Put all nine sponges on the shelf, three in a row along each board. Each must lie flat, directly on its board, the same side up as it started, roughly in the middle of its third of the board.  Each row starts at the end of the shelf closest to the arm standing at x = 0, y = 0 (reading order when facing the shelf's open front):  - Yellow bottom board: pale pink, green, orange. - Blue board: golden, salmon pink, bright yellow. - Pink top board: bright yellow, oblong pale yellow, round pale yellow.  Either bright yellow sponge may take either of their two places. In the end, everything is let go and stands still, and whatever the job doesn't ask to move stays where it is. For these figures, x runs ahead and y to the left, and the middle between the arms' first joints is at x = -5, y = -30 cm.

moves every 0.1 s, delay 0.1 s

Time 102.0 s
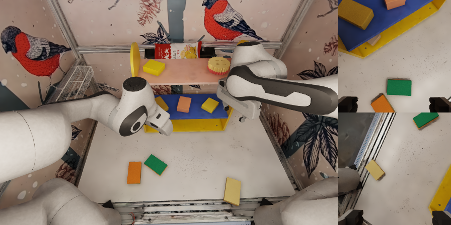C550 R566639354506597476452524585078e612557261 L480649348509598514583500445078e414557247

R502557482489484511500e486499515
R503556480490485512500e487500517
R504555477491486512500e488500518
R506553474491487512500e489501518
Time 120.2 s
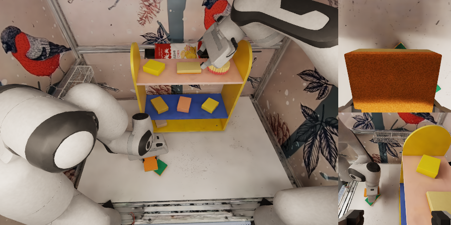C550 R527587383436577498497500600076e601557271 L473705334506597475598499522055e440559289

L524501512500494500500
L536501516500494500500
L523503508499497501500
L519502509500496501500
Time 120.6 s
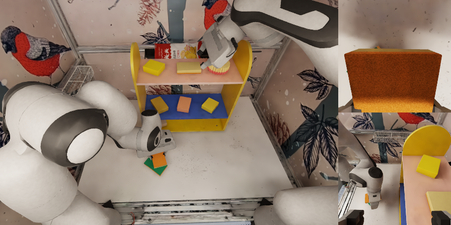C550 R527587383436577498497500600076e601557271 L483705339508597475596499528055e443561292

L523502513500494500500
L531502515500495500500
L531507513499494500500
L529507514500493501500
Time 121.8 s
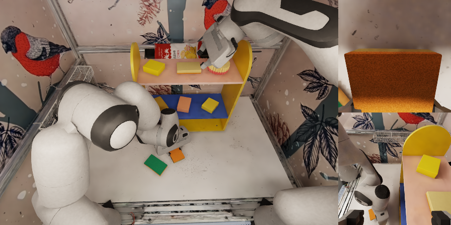C550 R527587383436577498497500600076e601557271 L504715350512597477590500544055e456573306

L501508500
L501507500500499500524
L501508500500499500524
L501509500500499500514
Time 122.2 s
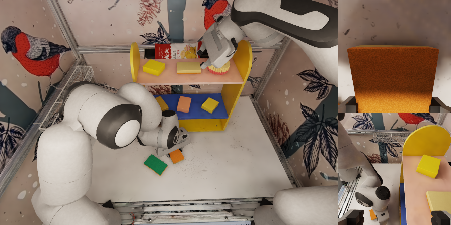C550 R527587383436577498497500600076e601557271 L504718350512597477589500545072e457575308

L501509500
L501507500
L501504501
hold
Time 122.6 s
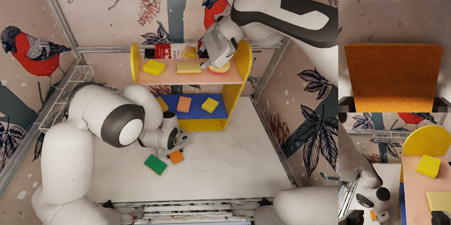C550 R527587383436577498497500600076e601557271 L504721350512597477589500545077e458576310

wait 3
L500496500
L500492501
L499478502
L497468503
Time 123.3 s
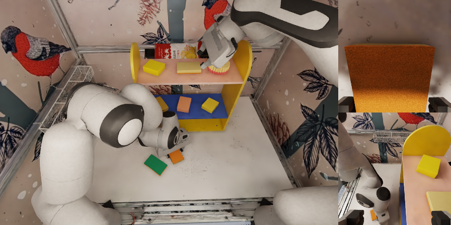C550 R527587383436577498497500600076e601557271 L505719351513596477589499545077e457575308

L497460500504500502500
L499459497507500504500
L502474491512500507500
L502488491516500509500
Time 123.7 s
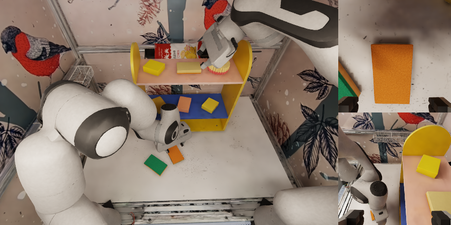C550 R527587383436577498497500600076e601557271 L505703351510598484589499545077e452567298

L502499491518500509500
L502498491518500509500
L502495493517500509500
L502496493518500509500
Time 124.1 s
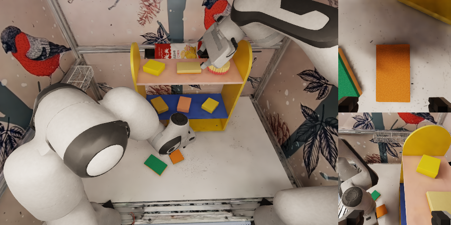C550 R527587383436577498497500600076e601557271 L506701347497600508590500544077e454564290

L503497492518500508500
L502497492519500508500
L502496493518500508500
L504495494518500508500
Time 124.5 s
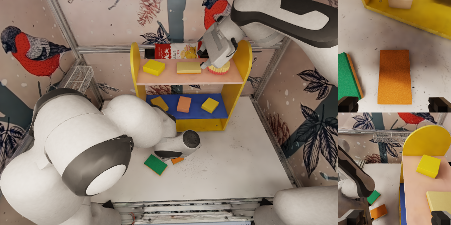C550 R527587383436577498497500600076e601557271 L507700343485594532590500544077e458563283

L504496493518500508500
L504497493518500508500
L504499493518500508500
L505499494518500508500
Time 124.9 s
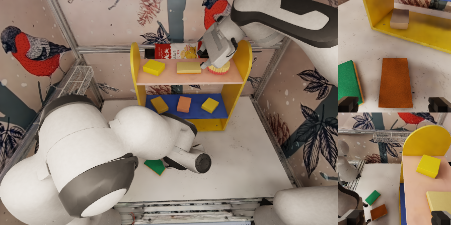C550 R527587383436577498497500600076e601557271 L509698340474580554590500544077e462564277

L505503493518500507500
L505506493518500507500
L503510496513500505500
L503511499508500503500
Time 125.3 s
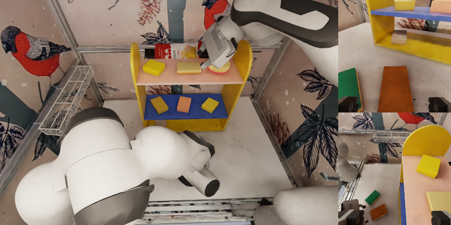C550 R527587383436577498497500600076e601557271 L510700337465561571590500544077e470568272

L501508502505500502500
L501505502504501501500
L503506499504501501500
L502507499504500501500
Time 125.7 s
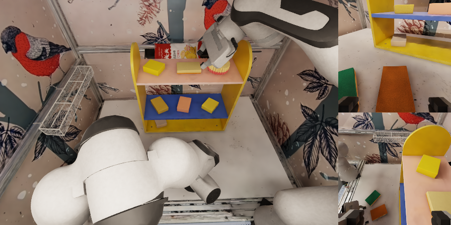C550 R527587383436577498497500600076e601557271 L510703337464555575590500543077e476573270

L502507500505500502500
L502506499504500501500
L502502499
hold
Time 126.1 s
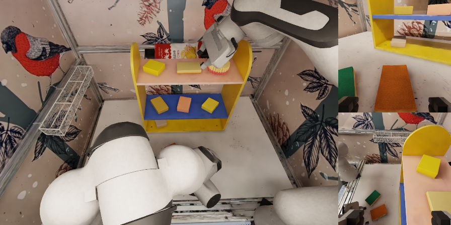C550 R527587383436577498497500600076e601557271 L511706336462550578590500543077e480576269

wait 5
L499505503
L498510505
L497518510500499500500
L497521513
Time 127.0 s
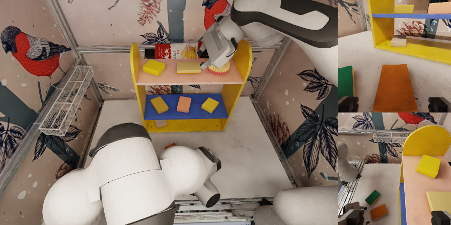C550 R527587383436577498497500600076e601557271 L510708338462550578590500544077e482577269

L496521514
L495518513
L496515510
L497513509
